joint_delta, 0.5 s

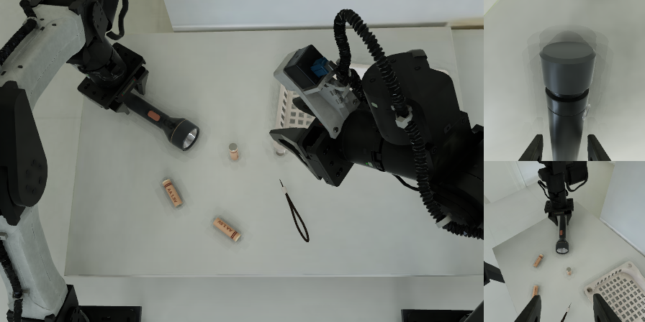R joints 45 70 68 -33 -12 -3, 242 -24 278, 43 70 -56, 82 -56 -7, 47. L joints -6 122 92 -63 9 -61, 387 241 31, -6 -15 -99, 82 -57 3, 40. Camera 1 4 853, 31 5 -95, 1 -100 -5

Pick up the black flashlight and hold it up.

R566597508670439448499 L500498481523500500485
